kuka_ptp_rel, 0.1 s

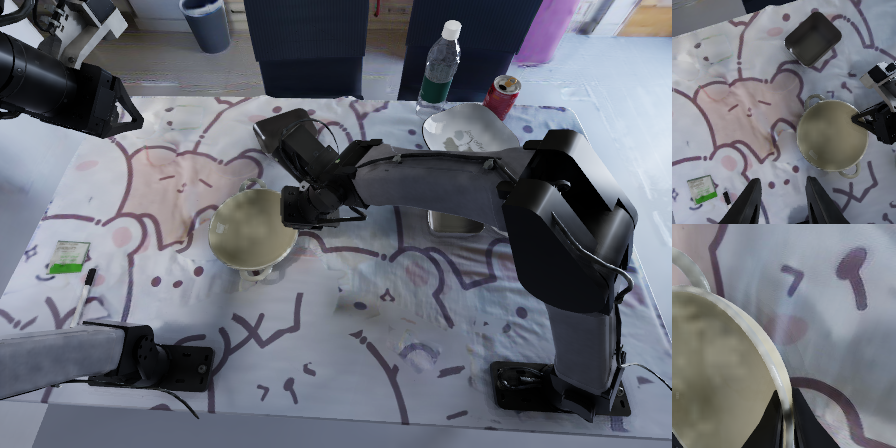R joints 56 123 92 -30 -7 49, 269 112 45, 14 46 -88, 17 -89 -43, 8. L joints -4 75 97 -84 5 11, 270 299 310, 46 -12 -88, -27 -96 -1, 34. Camera -32 5 617, 46 5 -89, 5 -100 -3

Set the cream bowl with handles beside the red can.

R: PTP_REL {A1 -0.08, A2 -1.60, A3 2.64, A4 -3.83, A5 -0.02, A6 0.20}
R: GRIP(0.0)
